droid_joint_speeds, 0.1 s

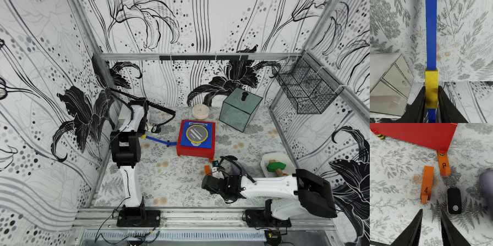R joints 73 84 41 -32 27 58, 159 -68 57, 52 9 -85, 17 -99 0, 36. L joints 1 122 111 -78 -14 93, 417 357 126, 1 28 -96, -100 3 -1, 20. Camera -137 80 901, 63 1 -77, 0 -100 -1

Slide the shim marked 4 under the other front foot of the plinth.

[0.08, 0.13, 0.12, 0.00, 0.12, 0.16, 0.64, 0.00, 0.00, 0.00, 0.00, 0.00, 0.00, 0.96]
